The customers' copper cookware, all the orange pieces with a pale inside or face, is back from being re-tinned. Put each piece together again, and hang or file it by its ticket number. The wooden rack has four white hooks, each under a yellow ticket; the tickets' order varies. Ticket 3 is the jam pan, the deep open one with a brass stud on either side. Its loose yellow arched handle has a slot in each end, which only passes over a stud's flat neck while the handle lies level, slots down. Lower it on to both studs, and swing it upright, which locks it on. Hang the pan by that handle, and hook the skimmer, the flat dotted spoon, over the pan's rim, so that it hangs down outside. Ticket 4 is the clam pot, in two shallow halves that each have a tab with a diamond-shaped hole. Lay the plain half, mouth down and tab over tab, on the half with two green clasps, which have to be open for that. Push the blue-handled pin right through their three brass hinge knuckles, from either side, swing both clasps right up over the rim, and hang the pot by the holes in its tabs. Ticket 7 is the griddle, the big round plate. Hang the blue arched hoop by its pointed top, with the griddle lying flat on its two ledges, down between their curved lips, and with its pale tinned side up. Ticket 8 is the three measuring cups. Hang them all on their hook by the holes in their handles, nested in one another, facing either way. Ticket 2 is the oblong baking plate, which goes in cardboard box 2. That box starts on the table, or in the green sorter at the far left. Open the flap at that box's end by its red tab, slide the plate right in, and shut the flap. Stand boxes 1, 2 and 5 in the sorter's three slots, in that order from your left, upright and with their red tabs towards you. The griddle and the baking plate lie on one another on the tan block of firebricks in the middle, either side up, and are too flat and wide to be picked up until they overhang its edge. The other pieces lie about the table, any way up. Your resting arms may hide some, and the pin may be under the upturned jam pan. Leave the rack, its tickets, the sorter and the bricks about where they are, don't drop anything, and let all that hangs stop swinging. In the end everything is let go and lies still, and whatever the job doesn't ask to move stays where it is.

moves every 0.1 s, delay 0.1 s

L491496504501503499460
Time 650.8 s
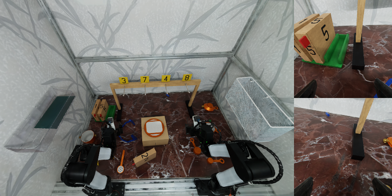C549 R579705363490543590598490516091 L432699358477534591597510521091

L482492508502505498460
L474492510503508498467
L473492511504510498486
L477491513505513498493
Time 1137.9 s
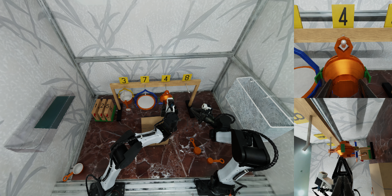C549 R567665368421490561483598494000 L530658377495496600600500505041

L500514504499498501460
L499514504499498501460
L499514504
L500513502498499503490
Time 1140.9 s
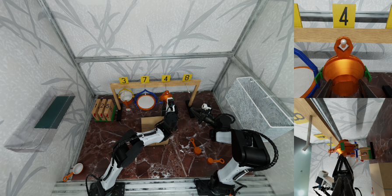C549 R567665368421490561483598494000 L531659379494495600600498506041

L500510504498500503490
L500510503498500503490
L500510503498500503490
L499510503498500503490
L500510503498500503490
L499510503498500503490
L499510503498500503490
L500510503498500503490
L500510503498500503490
L500510503498500502490
L500509502498500503490
L501506500499500501490
L502502498500500500490
L502502499500500500525
L502503499500500500525
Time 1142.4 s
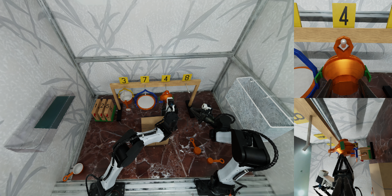C549 R567665368421490561483598494000 L531659379494495600600498506042

L502502498500500500523
L500480497505501493500
L499453496510501486500
L500443496513501483500
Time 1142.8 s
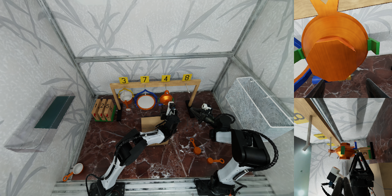C549 R567665368421490561483598494000 L531674380494506600599514505065

L500444496513501483500
L500446496512501483500
L500452497511501485500
L501465498509501488500
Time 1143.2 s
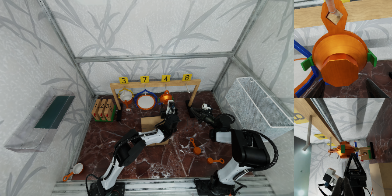C549 R567665368421490561483598494000 L530665379494500600600506506065

L502482498506500492500
L502496499503500496500
L502502500
L501505501
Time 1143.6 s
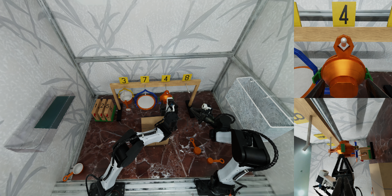C549 R567665368421490561483598494000 L530659379494495600600498506065

L501507501
L501508501
L501508501
L501508501
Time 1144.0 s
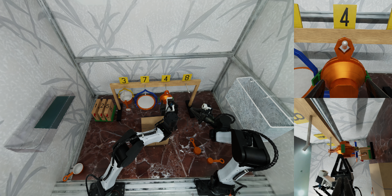C549 R567665368421490561483598494000 L530658379494494600600497506065

L501508501
L501508501
L501506500
L500503500
hold
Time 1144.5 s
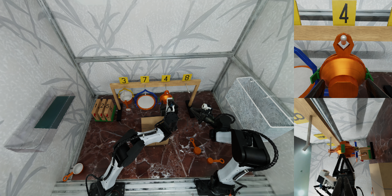C549 R567665368421490561483598494000 L530660380493495600600498506065

hold
L500499491
L500497483
L500490480498501502460
L498482480498502502460
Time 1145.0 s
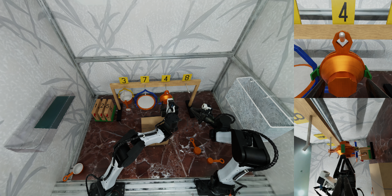C549 R567665368421490561483598494000 L532662377494497600600501506047

L493465489498502501473
L489457496497501500493
L490461504497501500494
L493467509
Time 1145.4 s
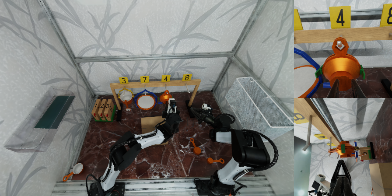C549 R567665368421490561483598494000 L532654374495499600600504505019

L493478509
L493486505
L494488501
L496486499501501497500
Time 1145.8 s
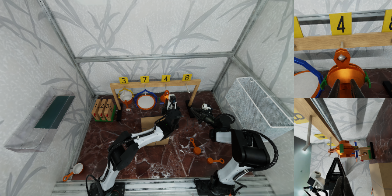C549 R567665368421490561483598494000 L531653377495502600600506505018

L496484499501501496500
L495484499501501496500
L495484499502501496500
L495485500502501496500
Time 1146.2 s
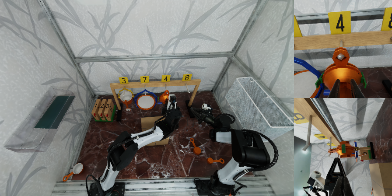C549 R567665368421490561483598494000 L531651377496502600600505504018

L497491500
hold
L501503501
L501504500
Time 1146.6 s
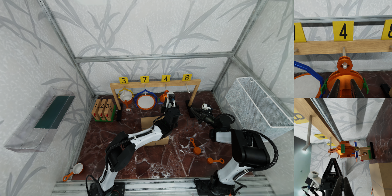C549 R567665368421490561483598494000 L530648377496500600600502504018

L501503500
L501503500
L501504500
L500503500
L500503500
L500503500
L500504500
L500502507
L500501513
L500501513
L502501515
L504505514499500502500
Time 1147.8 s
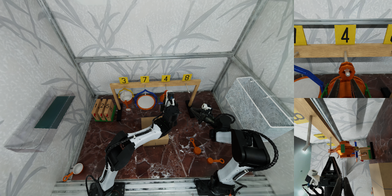C549 R567665368421490561483598494000 L528645379496499600600500504018

L505508513
L504511513498500503500
L504510513498500503500
L504509513498501503500
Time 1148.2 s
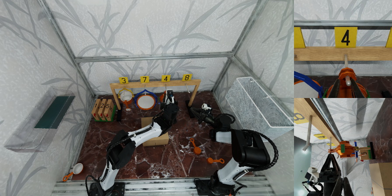C549 R567665368421490561483598494000 L528645382495498600600499505018

L504509513498501503500
L504509510498501503500
L504510507498500503500
L504510505498500503500
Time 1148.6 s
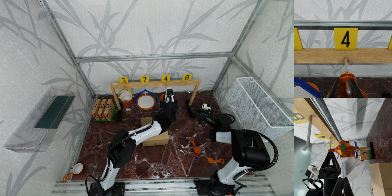C549 R567665368421490561483598494000 L528645384496498600600499504018

L504510505498500503500
L504510505498500503500
L504510505498500503500
L503509504498500502500
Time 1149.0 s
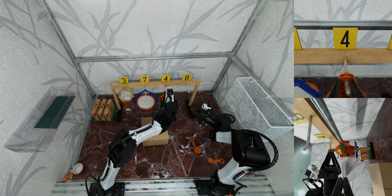C549 R567665368421490561483598494000 L529646385496498600600499504018

L501507502
L500503501
hold
hold
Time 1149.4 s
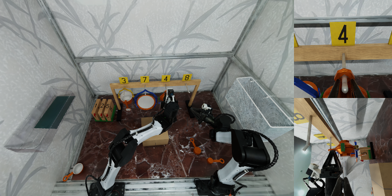C549 R567665368421490561483598494000 L530648385496500600600502504018

hold
L500498491
L500497481
L501498472
L501496465
L498495468502506498540
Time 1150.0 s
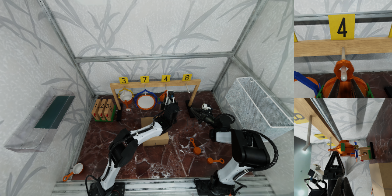C549 R567665368421490561483598494000 L531653382497503600600505503018

L491496475503510496540
L486499485504514495540
L486499493504516494534
L490495496505515493525
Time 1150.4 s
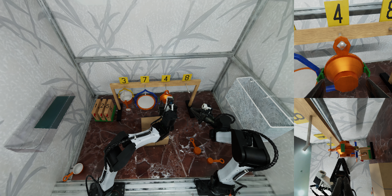C549 R567665368421490561483598494000 L527659377507505600599507493082

L494491495505514493508
L498487492506513493500
L498485491506511493500
L497484492505509493500
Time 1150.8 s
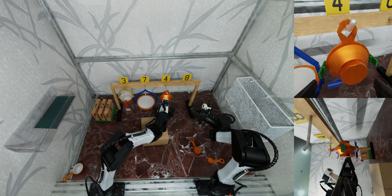C549 R567665368421490561483598494000 L525664377518506598598506481090

L497482493505507494500
L496482492505507494500
L495484492505507494500
L495485492504507494500
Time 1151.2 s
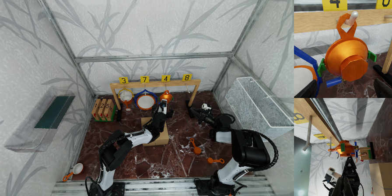C549 R567665368421490561483598494000 L525666377524505597597505475090

L496483493504505495500
L498480492505503494500
L498478491505502494500
L497479491505501495500
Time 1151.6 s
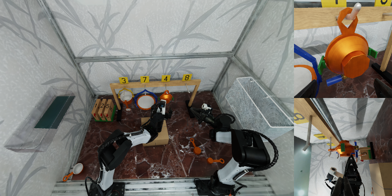C549 R567665368421490561483598494000 L524667378528505596596505472090

L497480492504501495500
L497480492504501495500
L498481493504501496500
L500487495503501497500
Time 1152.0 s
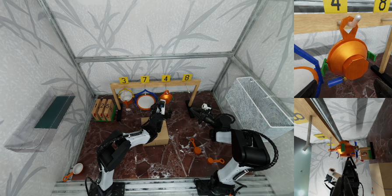C549 R567665368421490561483598494000 L523662376528501596596502472090

L501497497
L501504499
L501505500
L501504500
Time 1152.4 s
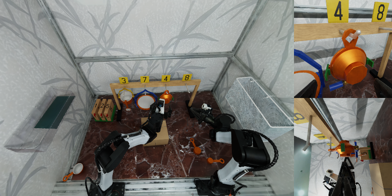C549 R567665368421490561483598494000 L523661376528499596596501472090

L501503500
L501503500
L501503500
L501503500
L501503500
L501503500
L500503500
L503503505
L506503509499500500500
L507503511
L508503512
L507505512
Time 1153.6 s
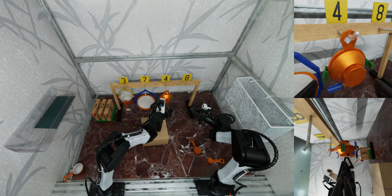C549 R567665368421490561483598494000 L524660377529499596596501471090

L506504511
L505504512
L503504513
L502504513
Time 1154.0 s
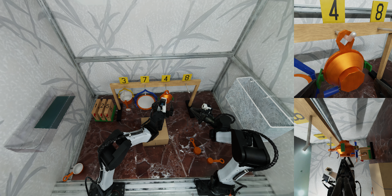C549 R567665368421490561483598494000 L526660379529499596596501471090

L500505511
L499504509
L499504508
L499504508
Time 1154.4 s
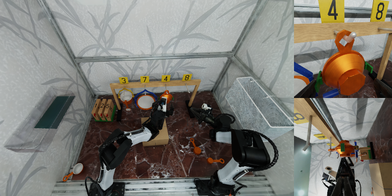C549 R567665368421490561483598494000 L527661380530499596596501470090

L499503508
L499503506
L499502504
hold
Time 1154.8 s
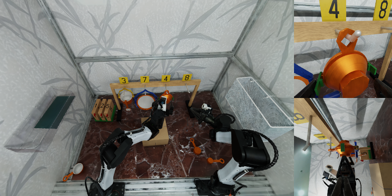C549 R567665368421490561483598494000 L526662382529500596596501471090

hold
hold
hold
L500500500500500500495
L500500500500500500495
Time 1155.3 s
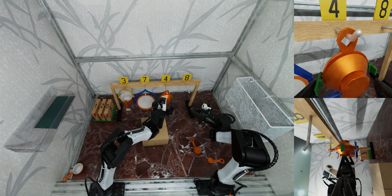C549 R567665368421490561483598494000 L526662382529500596596501471089

L500500500500500500495
L500500500500500500495
L500500500500500500495
L500500500500500499495
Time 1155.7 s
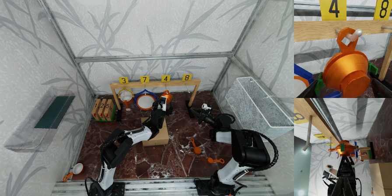C549 R567665368421490561483598494000 L526662382529500596596501471081

L500500499500500499495
L501500499500500500495
L500499499500500500495
L500499499500500500495
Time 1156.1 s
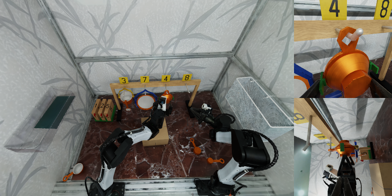C549 R567665368421490561483598494000 L526662382529500596596501471074

L500499499500500500495
L500499499500499500495
L500500499500500500495
L500500499500500500509
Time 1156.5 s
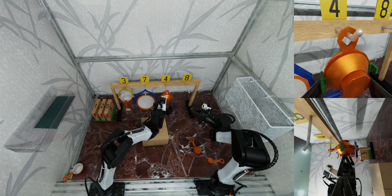C549 R567665368421490561483598494000 L526662382529500596596500471073

hold
hold
hold
L500500500500499500517
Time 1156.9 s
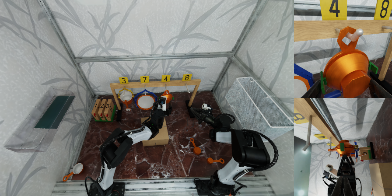C549 R567665368421490561483598494000 L526662382529500596596500471073

L500500500500499500517
L500500500500500500510
hold
hold
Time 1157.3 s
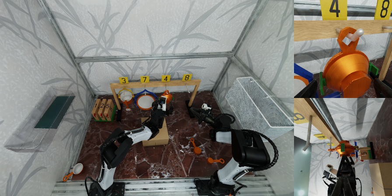C549 R567665368421490561483598494000 L526662382529500596596501471090

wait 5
L498500493
L496501485
L491502480500499500500
L488497476501498499500
L490494487503491497500
L493496499505484495500
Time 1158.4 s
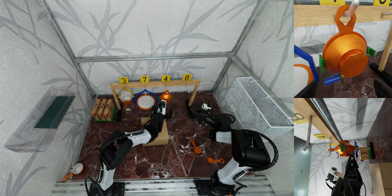C549 R567665368421490561483598494000 L525667377527505596596503473090

L498503507504480496500
L501512510503480497500
L500514509501482499500
L498510506501485499500
